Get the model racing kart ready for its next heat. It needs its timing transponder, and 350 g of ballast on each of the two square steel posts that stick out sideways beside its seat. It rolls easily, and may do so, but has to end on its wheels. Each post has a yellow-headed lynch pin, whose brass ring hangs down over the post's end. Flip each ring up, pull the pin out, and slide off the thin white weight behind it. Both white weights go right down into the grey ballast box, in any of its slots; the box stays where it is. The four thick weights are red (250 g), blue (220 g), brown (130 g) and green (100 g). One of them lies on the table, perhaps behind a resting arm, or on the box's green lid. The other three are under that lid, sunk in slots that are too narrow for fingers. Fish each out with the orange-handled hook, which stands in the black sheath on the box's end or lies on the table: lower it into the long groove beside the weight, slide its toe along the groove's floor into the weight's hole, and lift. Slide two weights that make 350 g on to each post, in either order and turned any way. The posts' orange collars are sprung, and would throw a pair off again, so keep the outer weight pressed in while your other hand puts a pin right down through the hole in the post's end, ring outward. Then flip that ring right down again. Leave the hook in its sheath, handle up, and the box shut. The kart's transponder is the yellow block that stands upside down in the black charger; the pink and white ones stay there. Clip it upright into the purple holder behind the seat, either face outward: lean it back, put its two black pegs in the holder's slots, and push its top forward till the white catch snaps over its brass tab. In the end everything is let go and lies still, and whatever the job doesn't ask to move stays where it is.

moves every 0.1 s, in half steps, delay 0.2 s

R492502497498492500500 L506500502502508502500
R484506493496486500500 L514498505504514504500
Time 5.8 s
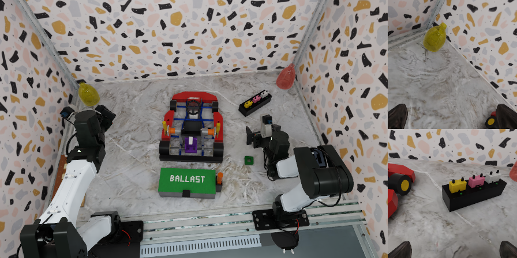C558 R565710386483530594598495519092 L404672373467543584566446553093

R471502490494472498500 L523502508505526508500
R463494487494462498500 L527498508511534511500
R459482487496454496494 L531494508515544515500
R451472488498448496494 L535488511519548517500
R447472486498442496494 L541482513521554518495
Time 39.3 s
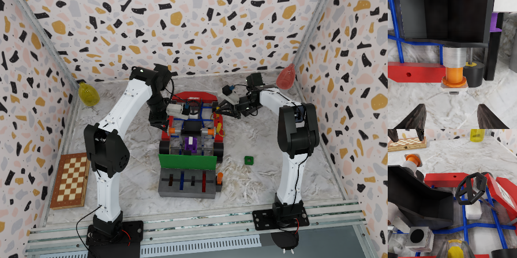C558 R519699397409542502503503600014 L473690375512599501496501400054

hold
hold
hold
hold
R502508500500500500490 L500514504
R504514500502502502490 L502526506504500498500
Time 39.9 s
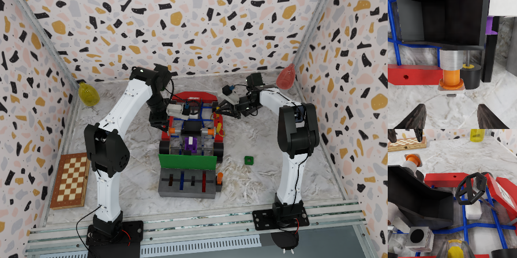C558 R519699397409542502503503600014 L473691375514599499496500400054

R506520498 L502542504
R508526495 L502550502502500500500
R509522493 L506528506506500498500
R506516494 L507512511510500497500
R504514494494502500490 L507502509510500497500
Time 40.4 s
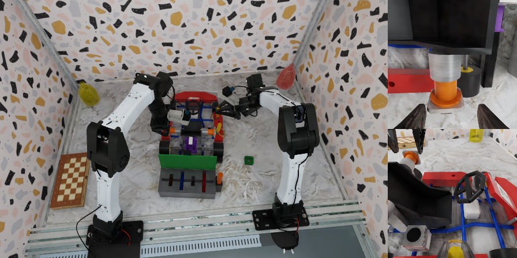C558 R519700398409542503503500600014 L473699373512599495496495400054

R505514492494502500490 L506496504508500497500
R505514490492502499490 L506488504508500497500
R505514490492500499490 L504486502508500497500
R503512492494500500490 L504486500506500498491
R502508496 L504486500506500498491
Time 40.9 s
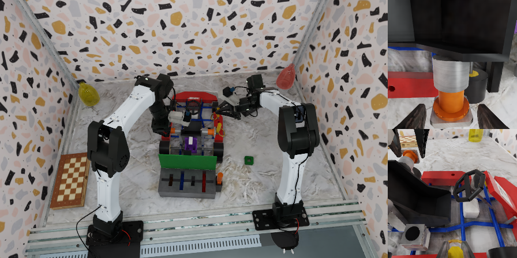C558 R520701398409542503504500600014 L473702374513599496496497400054

R502508496 L502484500506500498482
R502506496 L502486498506500498482
R500506496 L502488498504500498482
R500504498 L502492500504500498482
R498504498 L502492502502500500491
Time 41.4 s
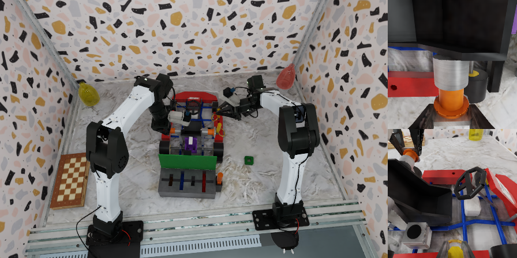C558 R520701397409542503504501600014 L473701374513599498496499400036

L502492502502500500491
L492492503502500500491
L480492503
L468492500
L456492499500502500490
L440474496
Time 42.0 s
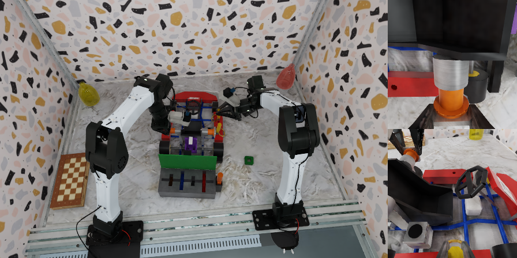C558 R520702397409542503504502600014 L473701374513599499496499400036

L432456491500502500490
L428450469
L430456447
L433478429494504502490
L444496420490504503490
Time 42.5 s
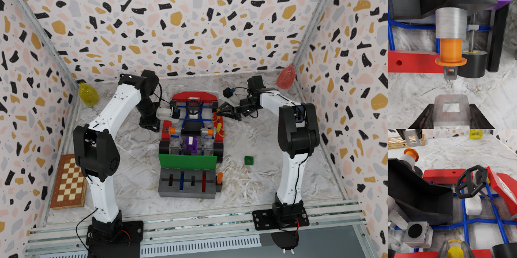C558 R520702397409542503504502600014 L462694374515599503497503400036

L452502418490502503490
L458502417490502503490
L468498413492502501490
L474498412492502501490
L481502408490500501490
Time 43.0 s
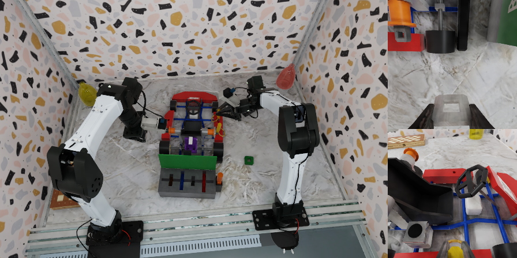C558 R520702397409542503504503600014 L453688358515599503497503400036

L491504407488500503490
L501504406488498503490
L507506406488498503490
L515508405488496503490
L517508407488494503490
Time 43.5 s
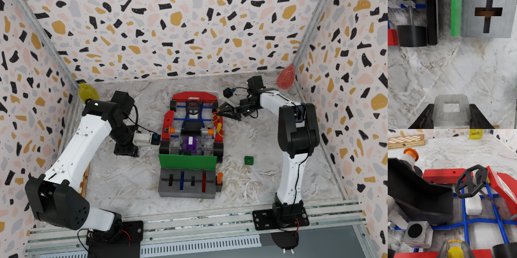C558 R520702397409542503504502600014 L450685341515599504497505400036

L521510411488492503490
L524512416488490505490
L530514418488490505490
L532516422487488507490
L537518431489488507490
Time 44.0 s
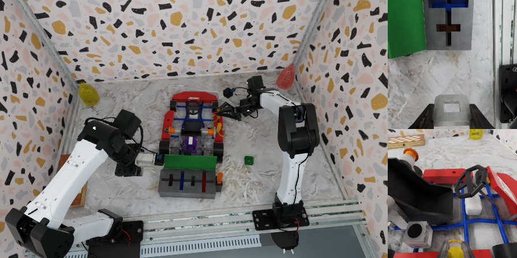C558 R520702397409542503504502600014 L456683323517598505496505400036

L543520437491488507490
L546522441493486508490
L556526452495486508490
L565528465498488506490
L574530473500488506490
